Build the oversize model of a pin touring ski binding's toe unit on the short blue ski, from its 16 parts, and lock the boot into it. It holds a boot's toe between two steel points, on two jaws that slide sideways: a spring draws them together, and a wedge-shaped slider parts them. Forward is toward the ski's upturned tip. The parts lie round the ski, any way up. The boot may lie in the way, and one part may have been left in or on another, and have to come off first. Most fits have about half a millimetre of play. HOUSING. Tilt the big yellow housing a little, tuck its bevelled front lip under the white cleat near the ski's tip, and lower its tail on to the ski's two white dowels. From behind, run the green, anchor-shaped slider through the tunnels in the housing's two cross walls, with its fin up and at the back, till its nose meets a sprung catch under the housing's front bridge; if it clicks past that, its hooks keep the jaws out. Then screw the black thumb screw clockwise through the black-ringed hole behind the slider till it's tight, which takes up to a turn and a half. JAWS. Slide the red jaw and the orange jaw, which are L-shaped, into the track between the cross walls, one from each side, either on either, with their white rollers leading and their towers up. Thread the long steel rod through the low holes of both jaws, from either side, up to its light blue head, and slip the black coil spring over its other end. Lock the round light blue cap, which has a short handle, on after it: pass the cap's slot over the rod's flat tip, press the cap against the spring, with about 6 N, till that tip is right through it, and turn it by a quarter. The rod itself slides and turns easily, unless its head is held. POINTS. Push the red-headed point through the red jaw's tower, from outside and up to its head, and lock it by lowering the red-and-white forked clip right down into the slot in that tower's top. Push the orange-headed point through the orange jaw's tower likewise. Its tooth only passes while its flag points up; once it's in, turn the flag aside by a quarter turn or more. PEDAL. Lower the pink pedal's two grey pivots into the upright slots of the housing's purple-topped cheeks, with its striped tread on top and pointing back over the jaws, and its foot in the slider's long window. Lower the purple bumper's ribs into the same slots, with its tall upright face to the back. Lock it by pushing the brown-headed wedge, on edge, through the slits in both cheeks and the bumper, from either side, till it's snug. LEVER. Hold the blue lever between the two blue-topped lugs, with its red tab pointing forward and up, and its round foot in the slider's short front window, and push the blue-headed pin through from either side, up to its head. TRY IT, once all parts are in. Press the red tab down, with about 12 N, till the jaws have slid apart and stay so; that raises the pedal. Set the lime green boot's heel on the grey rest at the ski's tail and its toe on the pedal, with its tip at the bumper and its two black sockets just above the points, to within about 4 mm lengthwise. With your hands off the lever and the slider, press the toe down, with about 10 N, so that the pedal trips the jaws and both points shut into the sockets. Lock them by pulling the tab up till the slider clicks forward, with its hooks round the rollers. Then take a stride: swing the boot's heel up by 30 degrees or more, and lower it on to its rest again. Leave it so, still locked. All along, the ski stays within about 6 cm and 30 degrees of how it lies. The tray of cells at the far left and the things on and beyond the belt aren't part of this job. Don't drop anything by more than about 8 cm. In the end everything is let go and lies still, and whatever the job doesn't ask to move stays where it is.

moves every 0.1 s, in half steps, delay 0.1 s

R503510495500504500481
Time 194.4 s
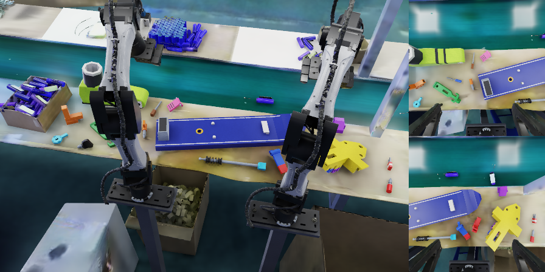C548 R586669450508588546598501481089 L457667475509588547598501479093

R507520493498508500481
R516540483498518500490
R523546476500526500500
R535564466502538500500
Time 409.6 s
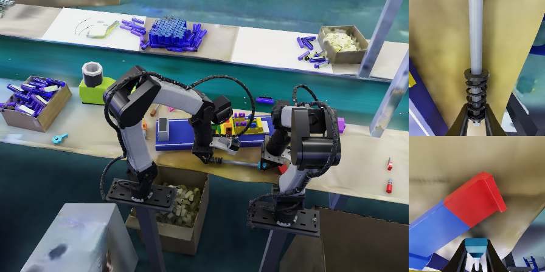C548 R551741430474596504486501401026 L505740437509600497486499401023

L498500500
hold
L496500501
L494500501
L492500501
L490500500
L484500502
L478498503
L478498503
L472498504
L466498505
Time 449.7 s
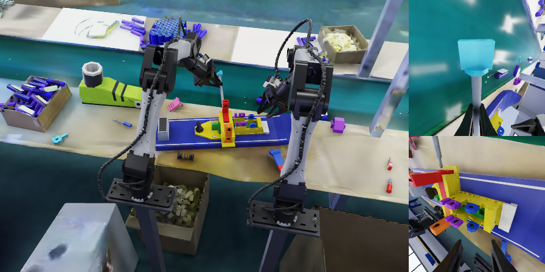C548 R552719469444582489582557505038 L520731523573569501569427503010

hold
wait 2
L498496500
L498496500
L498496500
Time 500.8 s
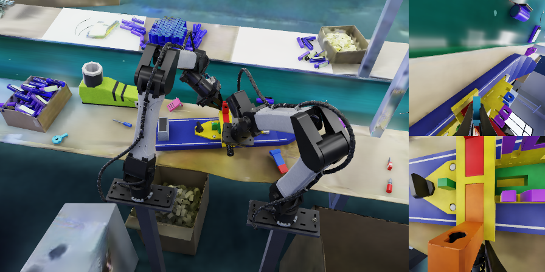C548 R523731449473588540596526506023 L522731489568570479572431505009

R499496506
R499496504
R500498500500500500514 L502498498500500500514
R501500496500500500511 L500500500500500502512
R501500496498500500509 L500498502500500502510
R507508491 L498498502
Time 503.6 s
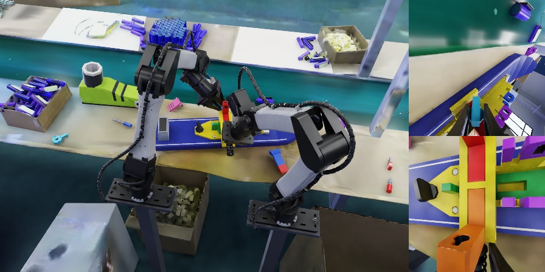C548 R523730450473587541596527506033 L523731488568570479573431505020

R501506492
R499506492
R499504494
R499504494
R499502496
R497502496
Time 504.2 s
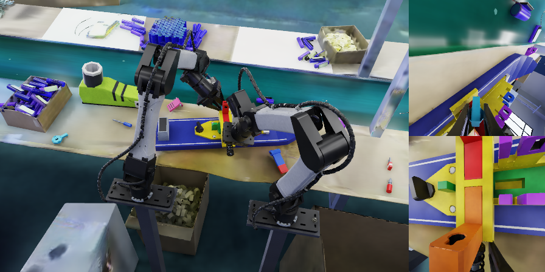C548 R523731450474588540596526505033 L523731488568570479573431505020

hold
hold
hold
R501492496 L491490505502500500526
R505482491 L481482507502500500526
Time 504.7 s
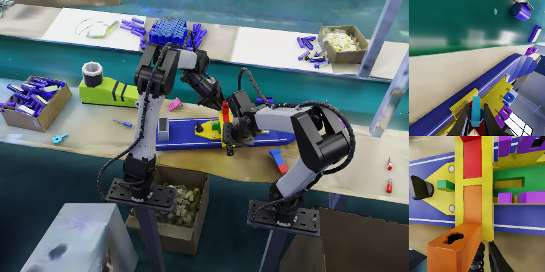C548 R524731449474588540596526505033 L522731487567571478573432506032

R508472487 L474472516504498499514
R508464485 L465470520
R512462488 L446454520504488501500
R517460491500502502500 L433442522503478504500
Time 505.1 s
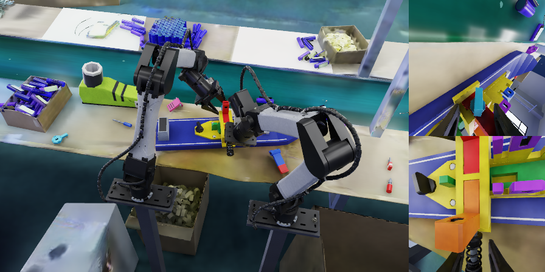C548 R525728446474588540596526505033 L519728486567571476574434511046

R512466500 L445448523507480503500
R505474503 L463466526510486502500
R497482505 L480488531512492500500
R495486507 L483502537514494500500
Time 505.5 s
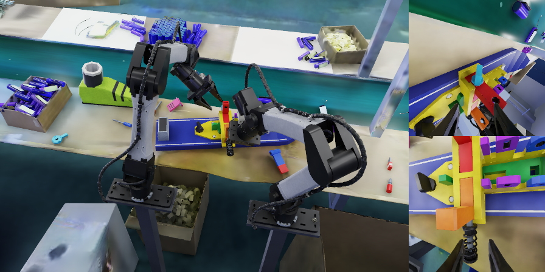C548 R528726445475589539596526503033 L514722484567571477574436518046

R494484511 L486502539516494500500
R494482511505498503500 L488500540516494500500
R494484511 L492500540518496499500
R497490507 L493498535516496498500
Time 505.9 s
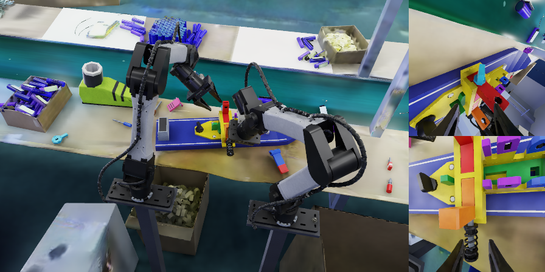C548 R527724446474588540596527504033 L513722486567572479575436518046

R498496502 L496496527512498498500
L501496518508500499500
L503496510
L503496506
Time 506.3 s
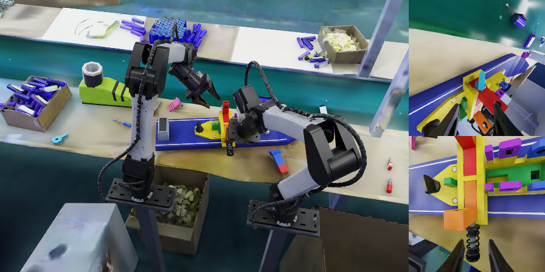C548 R527724446473588540596527504033 L512722489567572483574435516046

L503496504
hold
R518488501500502502500 L460486492495482505500
R537478502501504504500 L418476482487464510500
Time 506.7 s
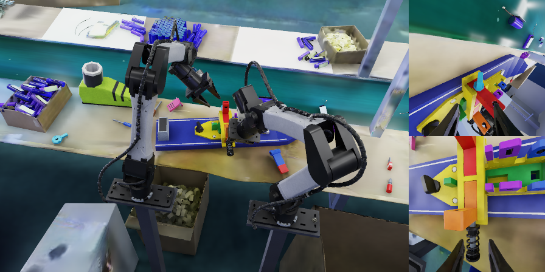C548 R527723446473588540596528504033 L512722489567572484574435516046

R555470504501506506500 L368474472480444515500
R561470501499504506500 L341476466475432520500
R572470497497502507500 L344492459471432521500
R582468496495502509500 L355506453467436519500
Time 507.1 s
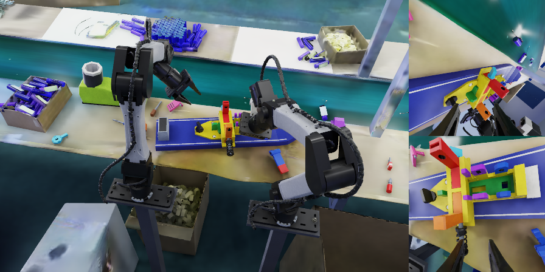C548 R541717449474585545595532495033 L485716487563577504567443547046

R594462496494502511500 L373514453464442518500
R598456495494500513500 L381516451466446515500
R602454495494498515500 L383514451468446515500
R600460493492494515500 L383512449468446515500
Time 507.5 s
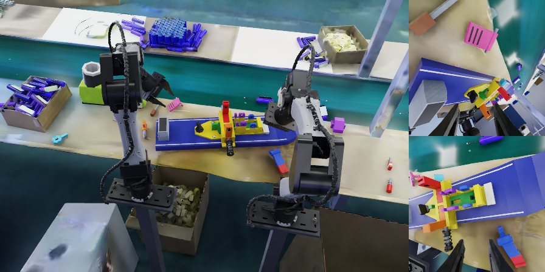C548 R563707452475583549592537485033 L464716483555583513553454571046

R592464490491492518500 L368510445466440515500
R582466492493492519500 L355510441464434518500
R564470492495492519500 L343512437460428518500
R549476492495492519500 L341508437460428518500
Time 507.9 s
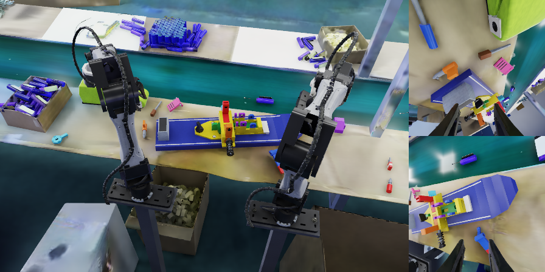C548 R582699453473583550589541480033 L439717477541589520526468591046

R529484492495492519500 L338504444462428518500
R517490493494492517500 L338506446460426518500
R499500492494492515500 L340516443458426515500
R487504494496494513500 L343520441457424513500
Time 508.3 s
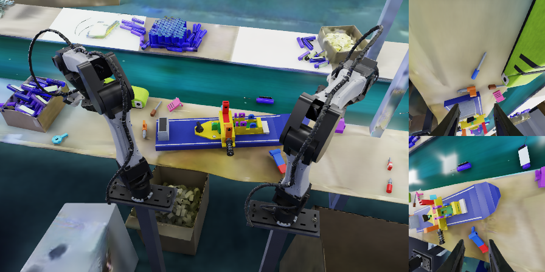C548 R588696453470582549588543481033 L410715472522595521490481598046

R481508495496494513500 L345524441459424512500
R483508496496496511500 L348526442459424512500
R485508496496496511500 L366540445463430510500
R488508498496498511500 L383552449465434507500
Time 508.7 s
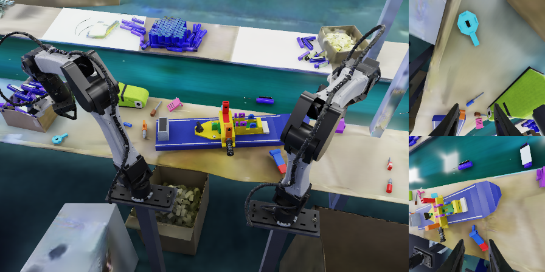C548 R587696453469582548588544482033 L386716467508599515459489591046

R490508498497498509500 L414564456468444505500
R492504499499498506500 L430570466473450506500
R496502499 L456564474479464505500
L471558482484476504500
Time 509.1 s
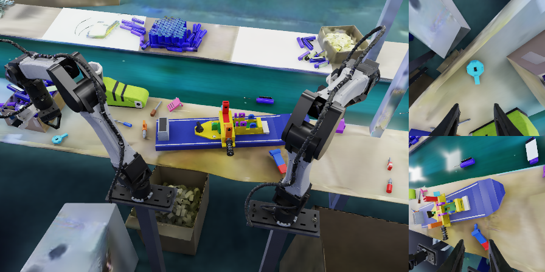C548 R586697452465581547586547482033 L374725463503600505439498579046

L483542484488484502500
L496534484490490500500
L503532481489492496500
L507530481489494494500
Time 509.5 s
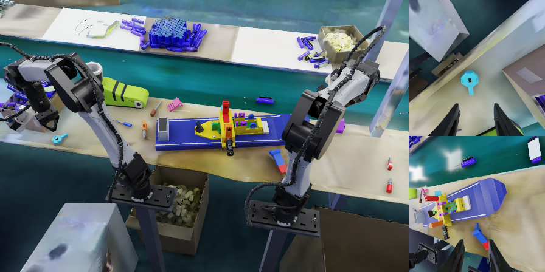C548 R586697452465581547586548483033 L371726463498600505435495576046

L509530480491496493500
L509530480491496491500
L509528482491496493500
L506518489493498495500
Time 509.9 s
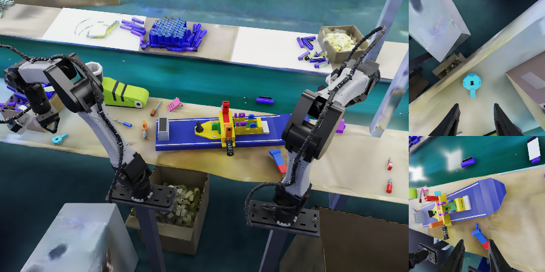C548 R586697452465581547586548482033 L371729462500600502434499575046

L507506495
hold
hold
L504498499
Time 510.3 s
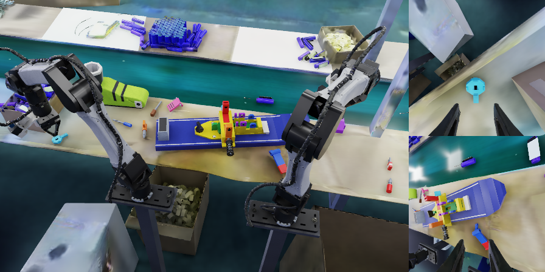C548 R586697452465581547586548482033 L372730461501600500433501575046

L504498499
hold
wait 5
L502510502500498502500
L503522504501498504500
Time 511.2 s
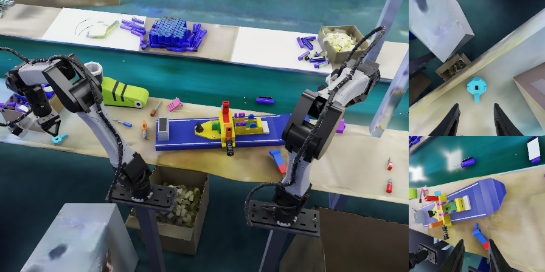C548 R586697452465581547586548482033 L372731460502600500433501574046

L501534504
L491534507503498508500
L485530510503498510500
L484530513503498510500
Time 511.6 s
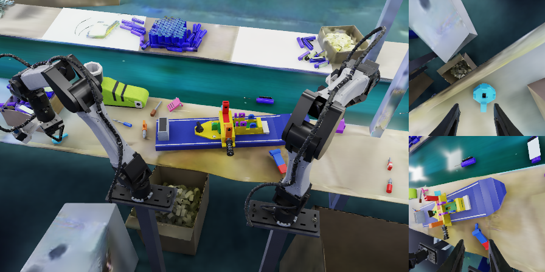C548 R586697452465581547586548482033 L374736459503600499433503574046

L484528513503498508500
L486528512503498506500
L487524510
L491520507
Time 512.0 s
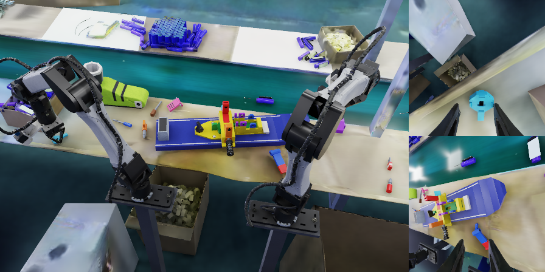C548 R586697452465581547586548482033 L373739459501600499432501573046

L491516507
L493512507
L493510507
L495510505
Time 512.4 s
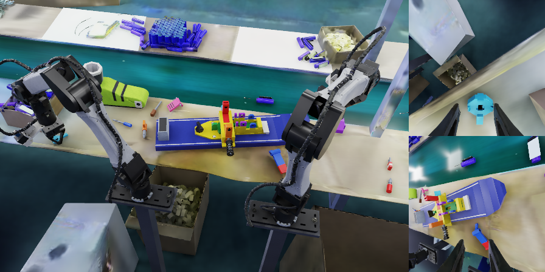C548 R586697452465581547586548482033 L373740460501600500432501573046

L495510505
L495508505
L497506505
L498502502
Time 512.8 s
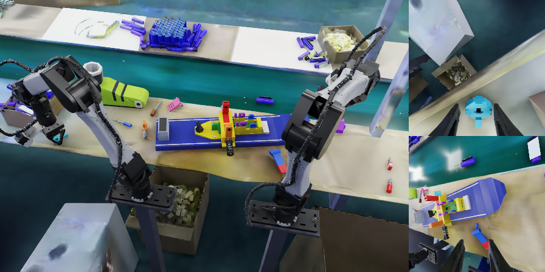C548 R586697452465581547586548482033 L373741460500600500432500573046

hold
hold
hold
L500498500500500500460
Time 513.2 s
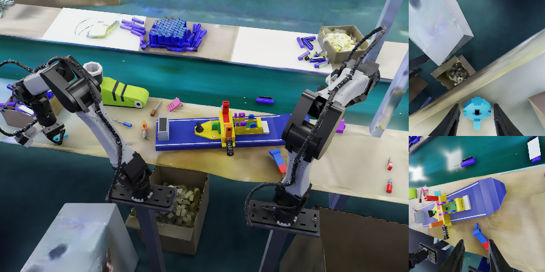C548 R586697452465581547586548482033 L372741460500600500432500573046

L500498500500502500460
L500498500500500500468
L500498500500500500469
L500498500500500500469
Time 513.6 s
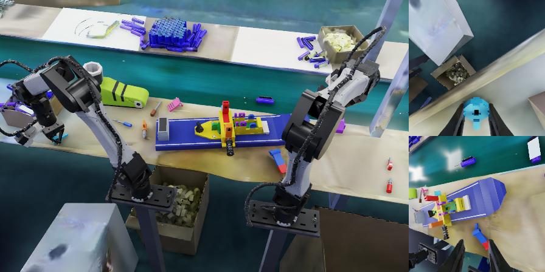C548 R586697452465581547586548482033 L372741460500600500432500573032

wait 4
L500484500
L500470500
L508454501502504498490
L513442504504506499490
L544440509507512495490
L571438515511518492490
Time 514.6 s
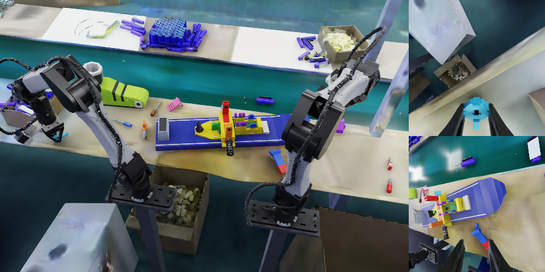C548 R586697452465581547586548482033 L374738460502600499432503574032

L611436522516526487490
L641442521519530481490
L661444524523534476490
L670444527524536474490
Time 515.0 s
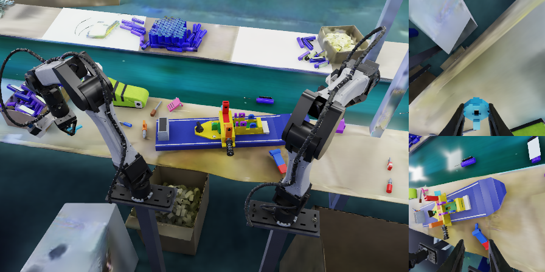C548 R586697452465581547586548482033 L393730463509600504443502582032

L674444528524536474490
L676446528524536472490
L676446526524536470490
L678448524523534468490
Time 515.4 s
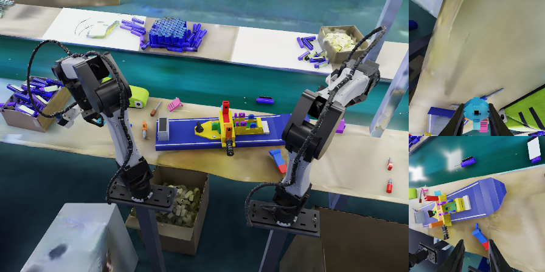C548 R586697452465581547586548482033 L420723468521597510463499593032

L677448522523532468490
L679448521523530466490
R483496509498498502500 L677446522521528466490
R466490515499494504500 L677446522521526466490
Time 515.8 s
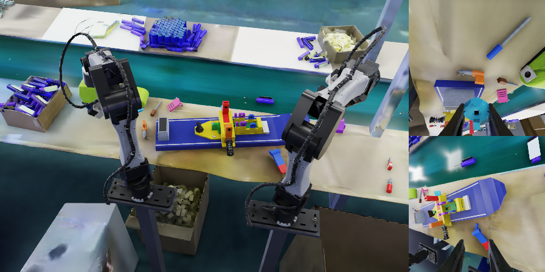C548 R586697452465581547586548482033 L448717472535593513484492598032

R436480530497490509500 L676446524521526466490
R413470542498484512500 L674446526521526464490
R387454556499480518500 L671444531523524464490
R370444564499480522500 L671440535523524464490
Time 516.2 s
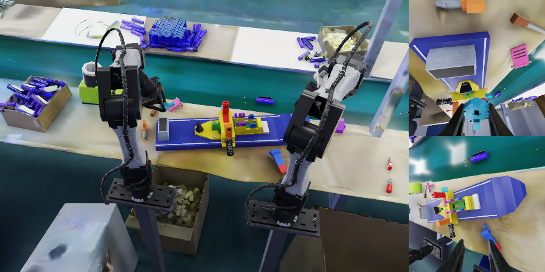C548 R571695459456580540585552492033 L479712473550586510504486599032

R356438566498478527500 L670434539525524464490
R350436565496480529500 L669430545525524464490
R364440563496482529500 L653438546523522464490
R375446555496484527500 L640444543519522467490
